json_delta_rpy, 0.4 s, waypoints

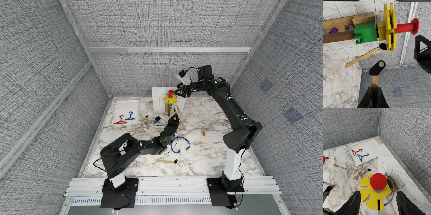R 466 -31 344, 37 79 -48, 91 -41 2, 54. L 359 -28 214, 94 -33 1, -6 -13 99, 9. Camera -57 67 796, 64 0 -77, 0 -100 0

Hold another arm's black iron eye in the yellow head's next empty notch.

{"right": {"position": {"x": 0.1, "y": -0.2, "z": -7.5}, "rotation": {"roll": -0.8, "pitch": 1.4, "yaw": 0.2}, "grip": 0.60}, "left": {"position": {"x": 12.2, "y": -3.9, "z": 23.9}, "rotation": {"roll": -6.0, "pitch": -2.4, "yaw": -1.1}, "grip": 0.00}}
